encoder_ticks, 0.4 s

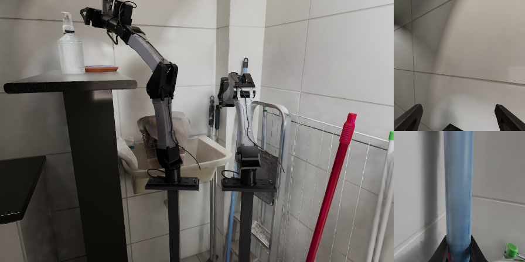R joints 10 113 82 45 52 -13, 555 -187 315, 73 -67 13, -68 -73 4, 21. L joints 58 95 135 -18 0 0, 228 509 670, 50 78 37, 85 -53 -1, 92. Camera -948 10 476, 96 4 -26, 5 -100 0
2160,3335,2982,2560,2635,1897,21,2705,3131,3590,1848,2045,2046,92

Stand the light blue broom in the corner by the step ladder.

2161,3340,2978,2556,2644,1905,44,2705,3131,3590,1848,2045,2046,92
